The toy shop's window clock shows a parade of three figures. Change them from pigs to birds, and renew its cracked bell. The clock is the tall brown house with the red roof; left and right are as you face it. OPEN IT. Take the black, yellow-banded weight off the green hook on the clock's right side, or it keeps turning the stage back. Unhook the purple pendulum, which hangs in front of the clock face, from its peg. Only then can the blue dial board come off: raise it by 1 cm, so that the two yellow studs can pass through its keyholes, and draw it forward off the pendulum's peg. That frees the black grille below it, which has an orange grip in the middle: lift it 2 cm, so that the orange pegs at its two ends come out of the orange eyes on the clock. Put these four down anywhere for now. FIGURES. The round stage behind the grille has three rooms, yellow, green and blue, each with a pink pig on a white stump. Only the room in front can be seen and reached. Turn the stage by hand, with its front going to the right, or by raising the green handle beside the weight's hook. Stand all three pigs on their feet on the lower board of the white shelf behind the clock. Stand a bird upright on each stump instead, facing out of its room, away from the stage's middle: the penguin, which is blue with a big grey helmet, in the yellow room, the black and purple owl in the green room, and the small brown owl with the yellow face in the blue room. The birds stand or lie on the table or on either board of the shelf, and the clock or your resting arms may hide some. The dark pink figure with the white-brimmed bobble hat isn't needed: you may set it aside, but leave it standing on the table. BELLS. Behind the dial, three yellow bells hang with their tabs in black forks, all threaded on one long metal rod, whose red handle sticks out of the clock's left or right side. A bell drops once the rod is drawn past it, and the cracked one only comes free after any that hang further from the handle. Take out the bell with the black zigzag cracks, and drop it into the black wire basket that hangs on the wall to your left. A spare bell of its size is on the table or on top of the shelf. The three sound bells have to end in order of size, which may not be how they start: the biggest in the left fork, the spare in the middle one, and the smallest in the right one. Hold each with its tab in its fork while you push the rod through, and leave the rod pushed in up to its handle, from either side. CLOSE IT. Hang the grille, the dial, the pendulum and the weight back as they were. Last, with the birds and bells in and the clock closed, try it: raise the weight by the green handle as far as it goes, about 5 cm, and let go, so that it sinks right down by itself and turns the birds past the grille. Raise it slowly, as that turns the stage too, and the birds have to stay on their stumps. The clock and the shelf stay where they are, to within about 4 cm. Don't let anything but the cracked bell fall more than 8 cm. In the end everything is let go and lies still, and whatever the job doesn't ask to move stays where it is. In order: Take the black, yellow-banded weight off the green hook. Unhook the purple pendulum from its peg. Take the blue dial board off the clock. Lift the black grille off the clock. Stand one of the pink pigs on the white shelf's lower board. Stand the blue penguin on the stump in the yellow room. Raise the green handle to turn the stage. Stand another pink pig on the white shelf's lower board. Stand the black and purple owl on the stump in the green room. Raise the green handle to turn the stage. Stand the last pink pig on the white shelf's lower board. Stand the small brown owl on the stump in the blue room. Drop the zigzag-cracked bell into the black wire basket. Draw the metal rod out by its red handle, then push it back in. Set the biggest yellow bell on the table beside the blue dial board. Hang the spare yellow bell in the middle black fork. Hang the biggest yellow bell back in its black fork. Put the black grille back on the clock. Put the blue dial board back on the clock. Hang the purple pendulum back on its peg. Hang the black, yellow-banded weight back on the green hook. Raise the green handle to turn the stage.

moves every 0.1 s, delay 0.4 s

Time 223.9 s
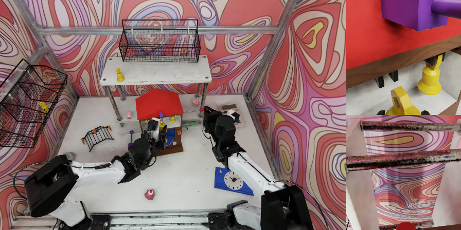C551 R538657384480513597503599488014 L491665366537505593593500463028

L557548503491512504490
L564560502492523505490
L571559500494531504490
L575553498495536501490
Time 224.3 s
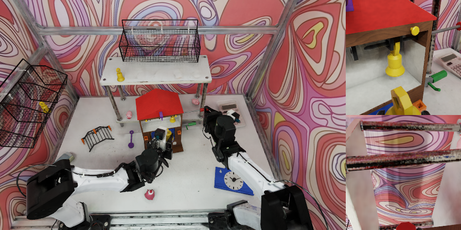C551 R538657384480513597503599488014 L499667357536508593593498464028

L577546499497539499490
L572541499499538498490
L568539497499537498490
L552536494500530498490
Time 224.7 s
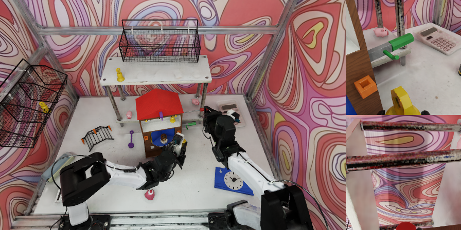C551 R538657384480513597503599488014 L516687358551520584585502448028

L537532492500523498490
L521525493501515498490
L513519496501509498490
L509512499502506497490
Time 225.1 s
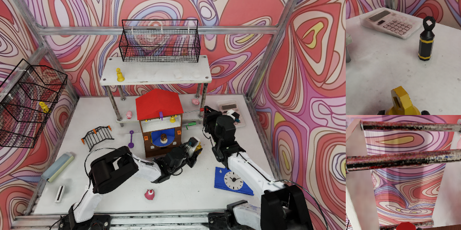C551 R538657384480513597503599488014 L535703359574525563564500424028

L507508501502504497490
L507504502502503497490
L506503502501503497490
L505503502501503497490
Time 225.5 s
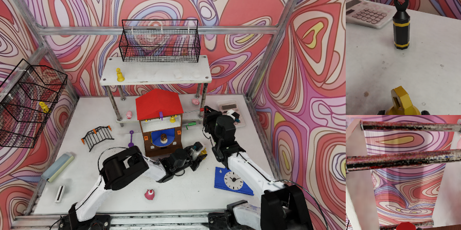C551 R538657384480513597503599488014 L541712357581526552554500416028

L505504502501503498490
L504505502500503498490
L504506502
L503505501
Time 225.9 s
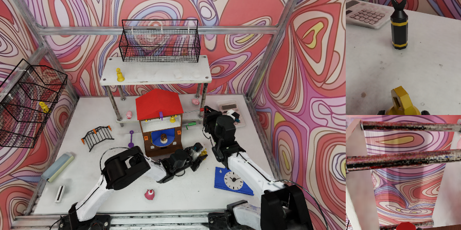C551 R538657384480513597503599488014 L541712357582525551553500415028

L502502500
hold
hold
hold
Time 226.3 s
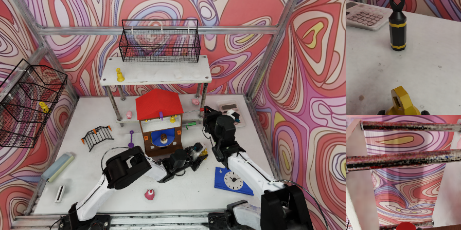C551 R538657384480513597503599488014 L542713358583524550552499414028

hold
hold
hold
L499501500500499501530
